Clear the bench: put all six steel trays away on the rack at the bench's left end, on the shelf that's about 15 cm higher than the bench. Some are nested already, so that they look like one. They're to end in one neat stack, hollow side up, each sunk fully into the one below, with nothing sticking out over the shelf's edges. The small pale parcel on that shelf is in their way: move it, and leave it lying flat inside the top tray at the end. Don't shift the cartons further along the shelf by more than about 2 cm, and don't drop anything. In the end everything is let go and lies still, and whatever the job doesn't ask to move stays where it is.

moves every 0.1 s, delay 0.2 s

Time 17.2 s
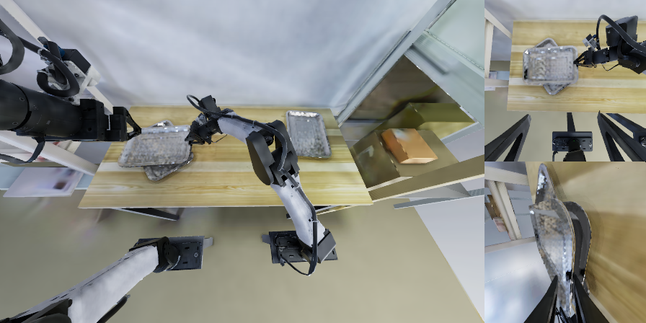C562 R442631341419558493558582501020 L430563301499587549600500502092

R522495505
R526494504500502499511
R529493507500502499511
R535486510500503499506
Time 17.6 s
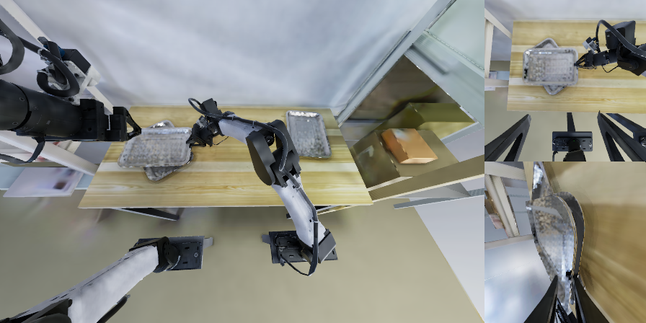C562 R443632339418557491557582503022 L430563301499587549600500502092

R538478512500503500500
R539461512502504503500
R539448512505505505500
R542450508505509505500
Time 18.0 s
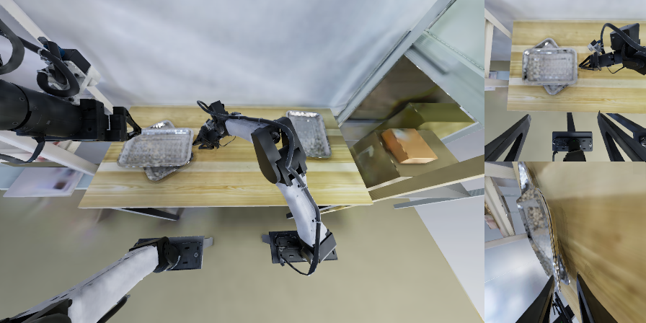C562 R452635338420559489560580498030 L430563301499587549600500502092

R546460505505512504500
R549472501502516502500
R551479501500519500500
R552482502499521500500 L493502504501496501500
